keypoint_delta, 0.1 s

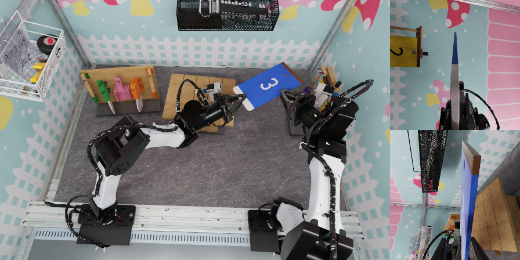R 280 598 457, -48 17 86, 27 96 -3, 25. L 161 645 482, 89 -24 39, -28 -96 5, 4. Camera 922, 0 87 48, 100 0 0

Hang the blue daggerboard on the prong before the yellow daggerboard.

R499512511504498502506506500 L500498499501502499499494500
